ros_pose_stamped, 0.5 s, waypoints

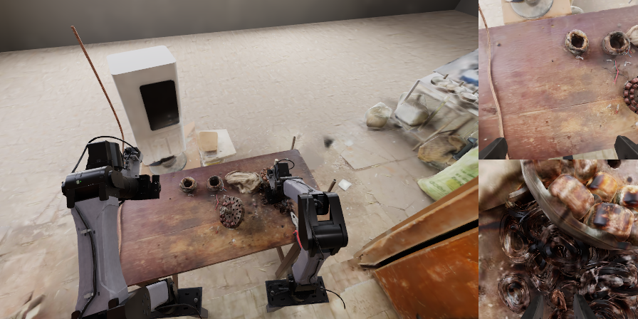R 367 -204 35, 32 7 -94, 19 -98 0, 27. L 271 261 328, 49 0 -87, 1 -100 0, 92. Camera -84 -15 873, 64 -4 -77, -8 -100 -1
right_pose: {position: {x: 0.3667, y: -0.2036, z: 0.0355}, orientation: {x: -0.982, y: -0.094, z: -0.166, w: 0.017}}
right_gripper: {position: 0.0269}
left_pose: {position: {x: 0.2711, y: 0.2609, z: 0.3285}, orientation: {x: 0.967, y: 0.003, z: 0.254, w: 0.002}}
left_gripper: {position: 0.0920}

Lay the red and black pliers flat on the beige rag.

right_pose: {position: {x: 0.3486, y: -0.2135, z: 0.0775}, orientation: {x: -0.982, y: -0.095, z: -0.164, w: 0.018}}
right_gripper: {position: 0.0685}
